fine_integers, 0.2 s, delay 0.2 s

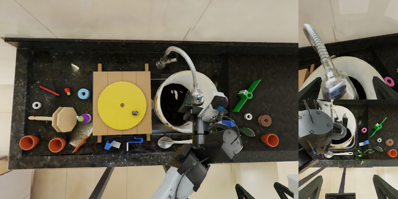R 281 -281 371, 47 -1 -88, 0 -100 2, 92. L 510 -224 212, 90 -19 -38, -21 -98 -1, 92. Camera 459 -10 692, 8 -7 -99, -1 -100 6
28059,-28136,37085,30311,23,7649,9220,51002,-22429,21224,25072,-2776,16789,9220

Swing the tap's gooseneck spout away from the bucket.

28063,-28136,37092,30309,24,7654,9220,50979,-18585,21933,24620,-3434,16655,9220
